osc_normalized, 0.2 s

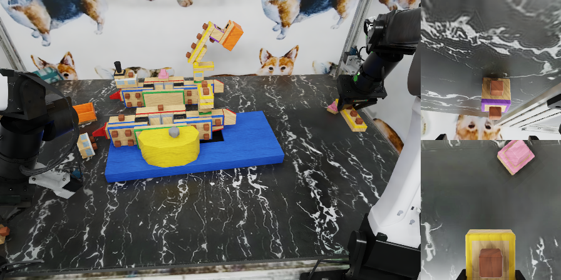R 414 -431 93, 34 -1 -94, -5 -100 -1, 31. L 154 325 80, -16 47 -87, -94 -33 -1, 56. Camera -158 -35 505, 74 -4 -67, -6 -100 0

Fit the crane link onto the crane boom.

[0.000, 0.000, 0.000, 0.000, 0.000, 0.000, 1.00, -0.026, 0.019, -0.019, 0.015, 0.024, -0.029, -0.25]
